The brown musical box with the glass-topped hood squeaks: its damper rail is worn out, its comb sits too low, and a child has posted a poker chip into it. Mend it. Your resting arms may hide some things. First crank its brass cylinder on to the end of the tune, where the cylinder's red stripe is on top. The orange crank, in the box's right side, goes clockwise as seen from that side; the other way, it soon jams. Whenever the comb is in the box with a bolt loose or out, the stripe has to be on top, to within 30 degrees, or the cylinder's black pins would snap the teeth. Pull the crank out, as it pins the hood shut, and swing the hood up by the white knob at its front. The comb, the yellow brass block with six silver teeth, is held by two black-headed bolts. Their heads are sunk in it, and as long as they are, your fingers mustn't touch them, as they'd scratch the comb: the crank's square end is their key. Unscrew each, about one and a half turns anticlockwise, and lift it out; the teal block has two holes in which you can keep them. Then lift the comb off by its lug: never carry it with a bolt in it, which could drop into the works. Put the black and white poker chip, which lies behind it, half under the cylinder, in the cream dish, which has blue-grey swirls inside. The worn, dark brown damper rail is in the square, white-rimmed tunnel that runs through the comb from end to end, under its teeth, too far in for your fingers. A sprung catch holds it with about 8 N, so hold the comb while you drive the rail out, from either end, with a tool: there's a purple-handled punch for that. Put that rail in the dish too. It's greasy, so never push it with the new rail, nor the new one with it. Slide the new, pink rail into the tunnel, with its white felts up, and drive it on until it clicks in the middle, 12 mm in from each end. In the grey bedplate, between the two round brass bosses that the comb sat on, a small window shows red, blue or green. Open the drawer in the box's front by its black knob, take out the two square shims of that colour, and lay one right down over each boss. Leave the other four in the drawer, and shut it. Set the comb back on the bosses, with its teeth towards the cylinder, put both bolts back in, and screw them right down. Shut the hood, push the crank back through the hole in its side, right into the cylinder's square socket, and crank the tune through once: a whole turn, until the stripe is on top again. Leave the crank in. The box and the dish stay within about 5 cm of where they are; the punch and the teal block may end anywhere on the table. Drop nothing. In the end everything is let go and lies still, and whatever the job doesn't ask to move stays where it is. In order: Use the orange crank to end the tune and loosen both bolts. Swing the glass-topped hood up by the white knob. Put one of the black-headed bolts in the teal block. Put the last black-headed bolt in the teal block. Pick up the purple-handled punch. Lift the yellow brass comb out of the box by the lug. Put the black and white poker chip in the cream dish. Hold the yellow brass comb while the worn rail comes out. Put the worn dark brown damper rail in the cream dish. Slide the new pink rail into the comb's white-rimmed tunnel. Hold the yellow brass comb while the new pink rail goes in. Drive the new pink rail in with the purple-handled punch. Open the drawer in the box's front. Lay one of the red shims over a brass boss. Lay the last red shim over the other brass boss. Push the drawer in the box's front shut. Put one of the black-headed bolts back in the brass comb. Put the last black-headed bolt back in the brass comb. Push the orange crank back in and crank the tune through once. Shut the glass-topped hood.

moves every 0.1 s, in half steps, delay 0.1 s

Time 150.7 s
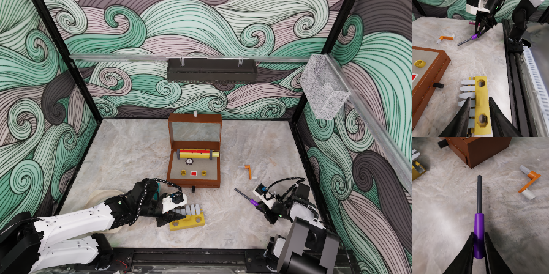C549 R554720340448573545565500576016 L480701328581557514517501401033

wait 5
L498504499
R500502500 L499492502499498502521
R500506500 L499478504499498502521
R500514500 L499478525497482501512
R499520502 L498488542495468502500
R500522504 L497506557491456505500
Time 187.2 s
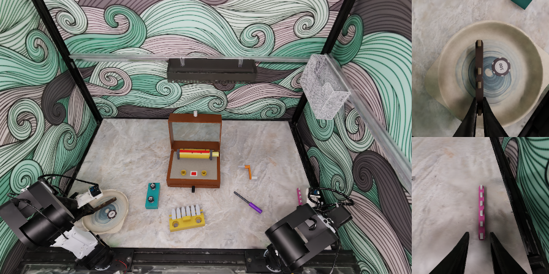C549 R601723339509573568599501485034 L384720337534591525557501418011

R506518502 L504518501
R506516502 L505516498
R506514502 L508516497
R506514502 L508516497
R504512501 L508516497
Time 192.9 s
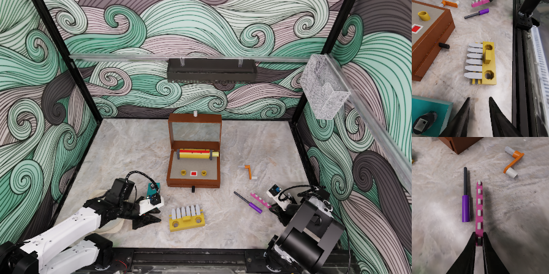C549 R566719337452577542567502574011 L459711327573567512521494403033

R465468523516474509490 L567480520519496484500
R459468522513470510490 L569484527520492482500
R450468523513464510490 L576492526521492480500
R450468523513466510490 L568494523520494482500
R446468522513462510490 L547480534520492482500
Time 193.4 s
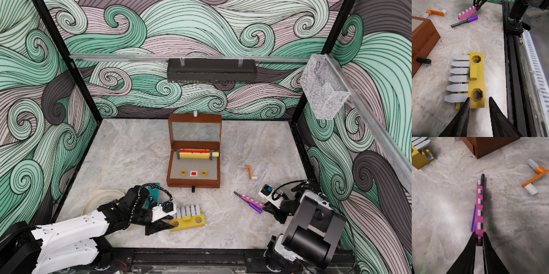C549 R558719337443576530549502587011 L471716320576565506514493401033

R441468519513458512490 L531462547523488481500
R429468521513450512490 L522462543521488485500
R425468520513450512490 L516472536517490490500
R424470517510450513490 L511476532516492491500
R424470517510450513490 L511476532516492491500
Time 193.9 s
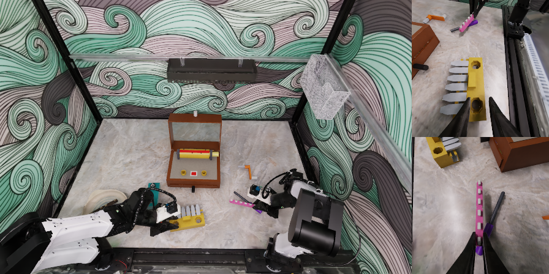C549 R548718338436576511520502598011 L473714323579561511517496401033

R424470517507450514490 L509480525514494493500
R425470515507450514490 L507484520511496494500
R435490513506458513490 L506488513506498496500
R444508510506468513490 L502494505
R454520507506478513490 L501496503
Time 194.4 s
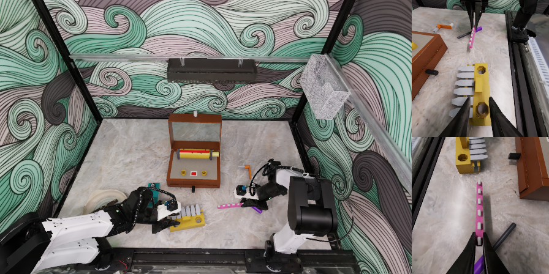C549 R537719338435575489488504599011 L475711326580557516519501402033

R466510514508486512490
R465504516510492513490
R467500513508496512490
R464500509506500513490
R467500508504502512490
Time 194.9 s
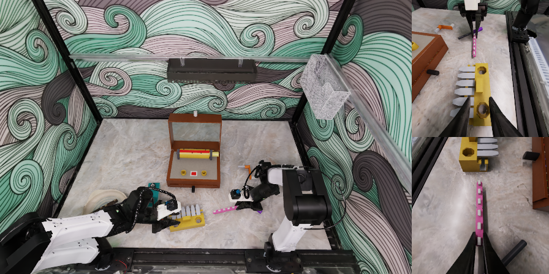C549 R533724338436576486480502598011 L475711326580557516519501402033

R466498510503504514490
R468496511503504514490
R468496511504504512490
R470498510502502512490
R477496510503502510490
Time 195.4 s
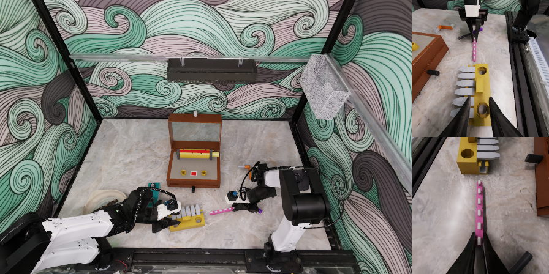C549 R529726337434574487480500598011 L475711326580557516519501402033

R483496510501502507490
R486494509501502507490
R488494508501502507490
R488494508501502507490
R488494508501502507490
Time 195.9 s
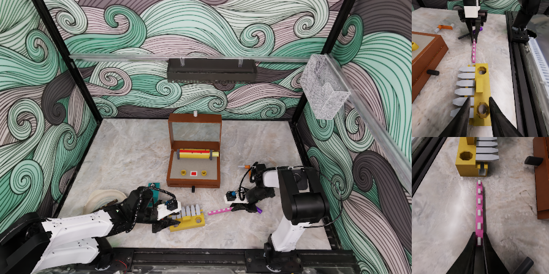C549 R528726338434574487481500598011 L475711326580557516519501402033

R490494509502502505490
R491492505
R494494504
R496494500
R496494500
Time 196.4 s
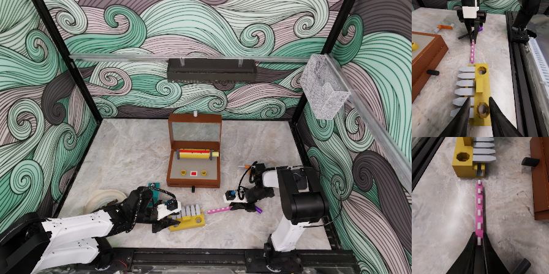C549 R528726339433573488482499598011 L475711326580557516519501402033

R496494499
R496494499
R496494499
R498496499
R498496499
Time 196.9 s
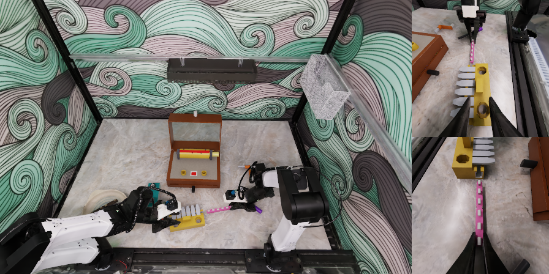C549 R527726339432572488482499598011 L475711326580557516519501402033

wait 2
R495498496496500500490 L506506500
R490498494491500501490 L512510503
R490496494489500500490 L522518504
R493498497492502499490 L530520506
R495498502494502500490 L534516507
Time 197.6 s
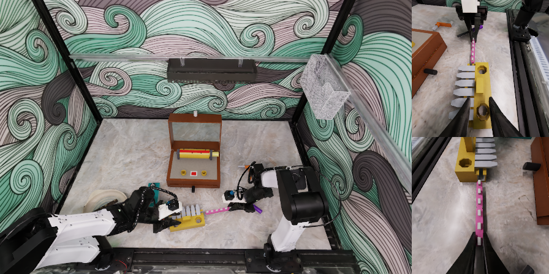C549 R526725337432572485481502598011 L477715326579559513518499402033

R497500503494502500490 L532508513506496496500
R499500504 L526502515507496494500
R499500504 L524502516506494496500
R499502504 L523504513505496498500
R499502504 L522508511505496498500
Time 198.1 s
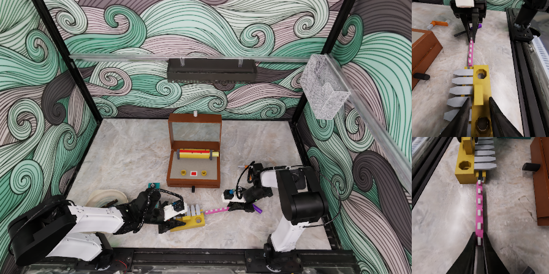C549 R525725337432571485482504598011 L480716327580558514518499402033

R501502503 L520510510505496498500
R500502500 L512508507
L509502506
L506500507
L505502504
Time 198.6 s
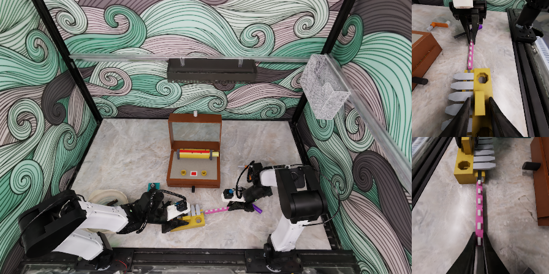C549 R525725338432571484482505598011 L482717328581557515518500402033

L503504503
L504504501
L501504503
L499504502
hold
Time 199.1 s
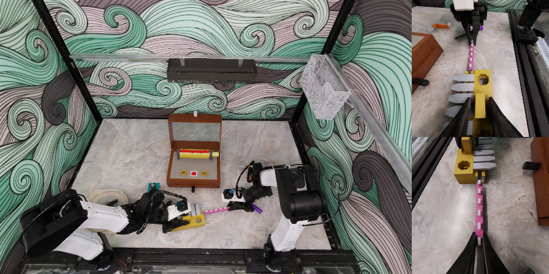C549 R525725338432571484482505598011 L483717328581557517519502402033

hold
hold
L499504497
L499504497
L499502497497500501467
L499502497497500501467
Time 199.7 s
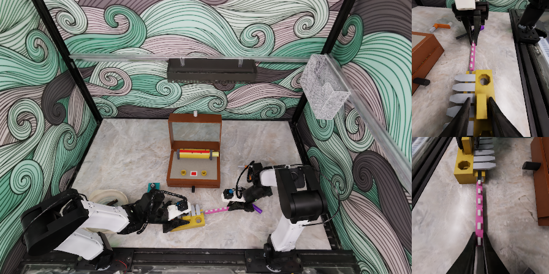C549 R525725338432571484482505598011 L483717328581557516519501402014

L499502497499500502487
L498502499499500502487
L498502499499500502487
L498502499
L498504499
L498504499
L498504499
L498504499
L498504499
L498504499
L498504499
L498504499
L498504499
L498504499
L498504499
hold
L498504499
hold
R499500502
hold
R497500503
R497500503
R499500504
R500500504
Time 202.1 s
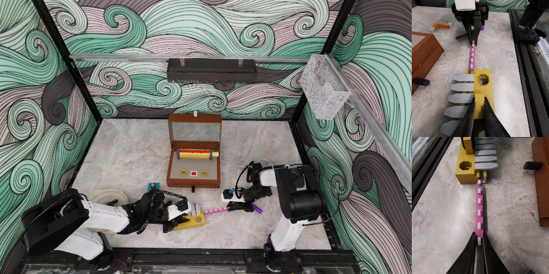C549 R525725337432571483482506598011 L483717328581557517520501402014

R500500506
R500498506
R500498506
R500498504
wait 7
R497500501
R495498502500502500490
R493498501
R491498501
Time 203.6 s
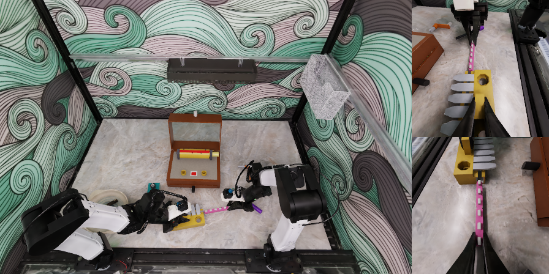C549 R525725338432571484483505598011 L483717328581557517520501402014

R490498498
R490498498
R486498497
R483498495
R477498493
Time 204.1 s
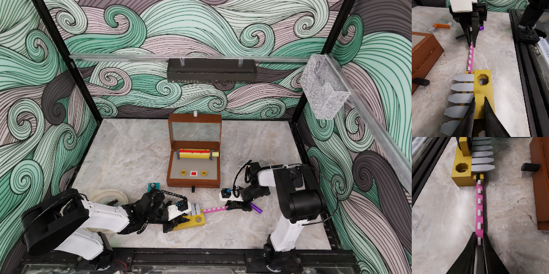C549 R522725338432572484483506598011 L483717328581557517520501402014

R473498491
R469498492
R471498493
R473498493
R473498493
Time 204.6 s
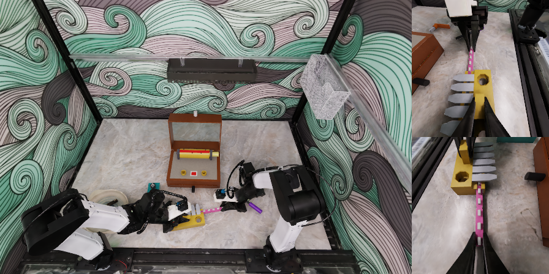C549 R517725337432571483482506598011 L483717328581557517520501402014

R473498493
R473498493
R473498493
R473498493
R473498493
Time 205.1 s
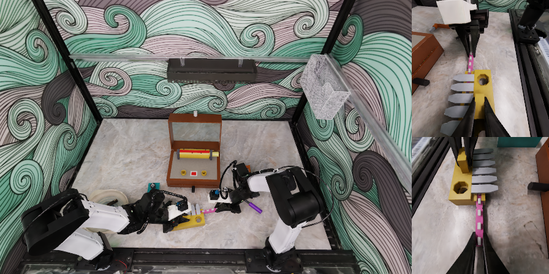C549 R510725336432571483482507598011 L483717328581557517520501402014

R473498493
R473498493
R473498493
R483498495
R484498496
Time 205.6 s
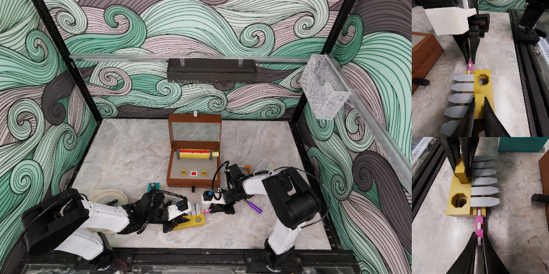C549 R505725335432571483483507598011 L483717328581557517520501402014

R483498495
R478498496
R474498494
R476498495
R476498495
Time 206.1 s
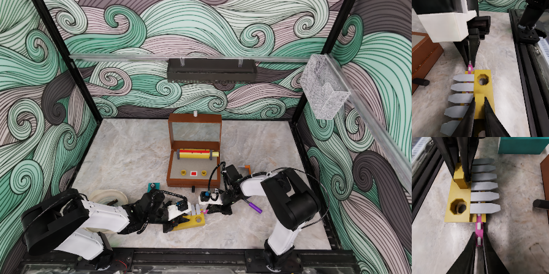C549 R502725334433572483483507598011 L483717328581557517519501402014

R481498494
R484498496
R491498496
R493498497
R493498497
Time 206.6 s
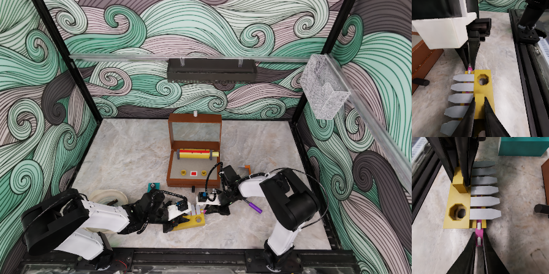C549 R501725334433572484483506598011 L483717328581557517519501402014

R493498497
R493498497
R496498499
hold
hold
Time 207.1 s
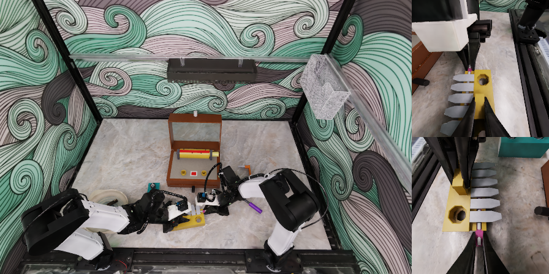C549 R500725334432572485483505598011 L483717328581557517519501402014

hold
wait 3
R501498498500500500517
R501498498500500500517
R501498498500498500514
hold
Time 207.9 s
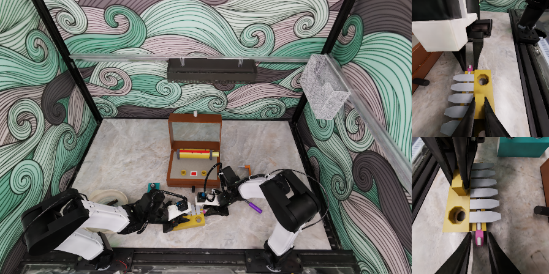C549 R500725334432572485485506599027 L483717328581557517519501402014

hold
hold
hold
hold
R509496504
R519494507
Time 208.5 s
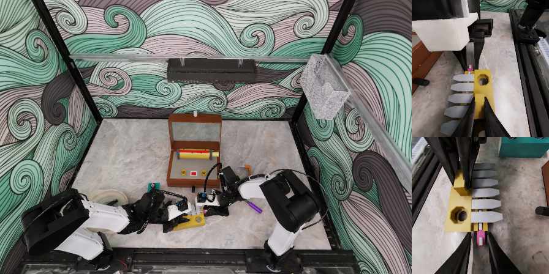C549 R500725333432572484483506598027 L483717328581557517519501402014

R542478513502502501500
R564462519503506499500
R585462519503520497512
R592472513503528497512
R571492500500524496506
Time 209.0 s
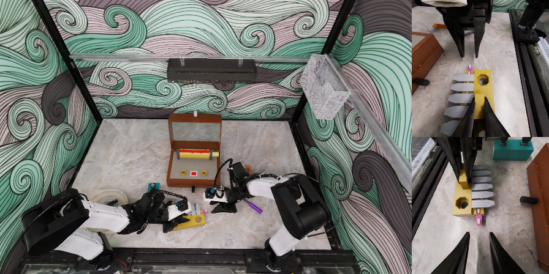C549 R510717337429570491490502599038 L483717328581557517519501402014

R574508493496530494500
R577510496496536494500
R592508500497546492500
R597504506499550493500
R595506506497550492500
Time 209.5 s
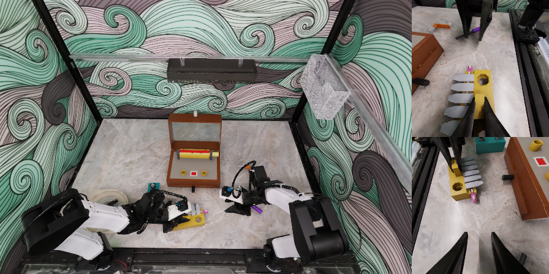C549 R524716337429570510514500599038 L483717328581557517519501402014

R596510502494550493500
R598512498494550493500
R594512497494548493500
R566512492494532493500
R556512490494526493500
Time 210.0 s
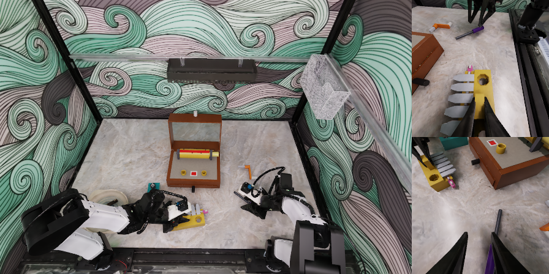C549 R541715340436570533545499589038 L483717328581557517519501402014

R551514490493524495500
R555514492493526495500
R547512491493522495500
R534516490493518495500
R528520490495514496500
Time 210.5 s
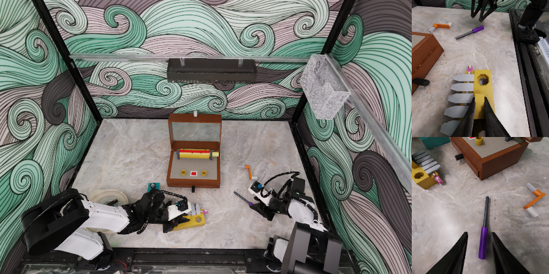C549 R549714340442570541557499582038 L483717328581557517519501402014

R525524491494514498500
R526524493495514496500
R527522498495512496500
R526522500497512497500
R524522499497510497500
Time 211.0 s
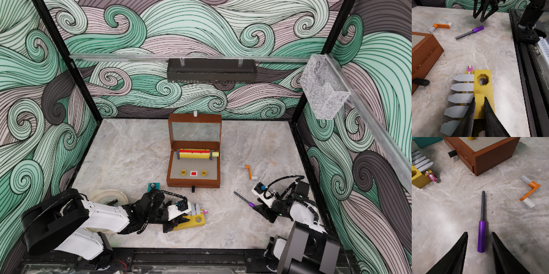C549 R552716340444570544562500579038 L483717328581557517519501402014

R519520497497508497500
R514516497497506497500
R512514498497504497500
R510512497497504497500
R510512497495504496500
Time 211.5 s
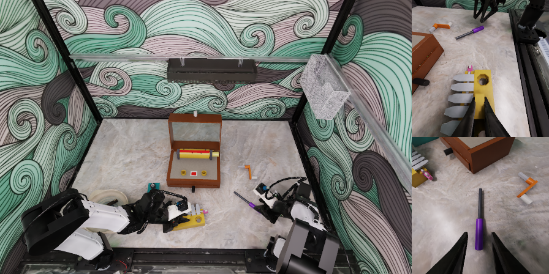C549 R553717340445570545563499578038 L483717328581557517519501402014

R510512496495504496500
R510512497495504496500
R508512497495504496500
R506508496
R505506498
R503502499
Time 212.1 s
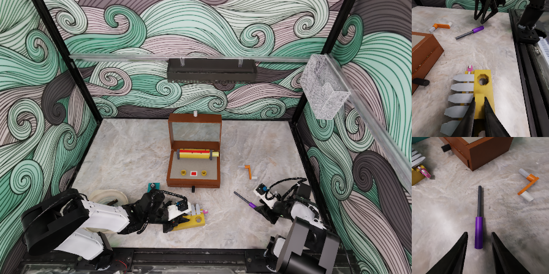C549 R554719339447572545564500577038 L483717328581557517519501402014

hold
hold
hold
hold
R498504499
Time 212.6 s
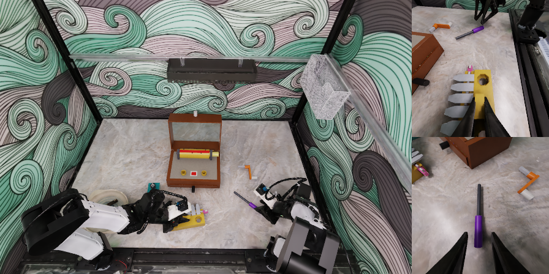C549 R554719339447572545564500576038 L483717328581557517519501402014

R499510497
R497520497
R499526497
R499528497
R500520500
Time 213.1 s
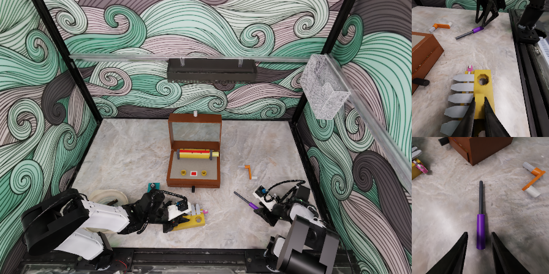C549 R553723338447573544565501576038 L483717328581557517519501402014

R502516505
R503514508
R502518505
R502518505
R502516505
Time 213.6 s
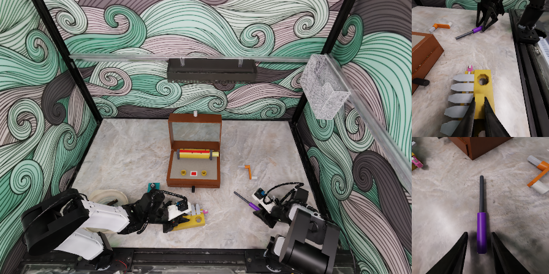C549 R553726338447573544565501576038 L483717328581557517519501402014

R502510505
R502506505
R501506503
R502506501
R501506498
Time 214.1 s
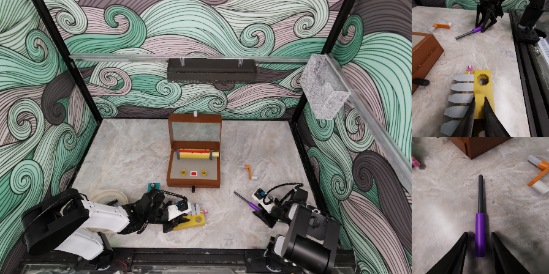C549 R553727339447572545565500576038 L483717328581557517519501402014

R501506498
R501506498
R501506496
R501506496
R501506496
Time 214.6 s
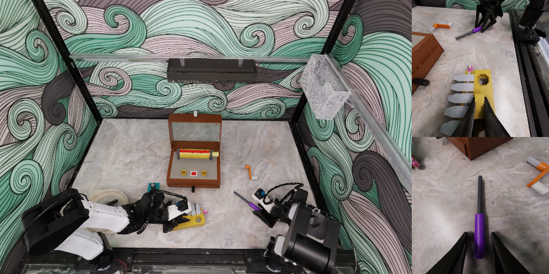C549 R553727339446571546565500576038 L483717328581557517519501402014

R501506496
R501506496
R502506494
R502506494498502499462
R502506494498502499462
R505504498499502497484
R505504498497502497486
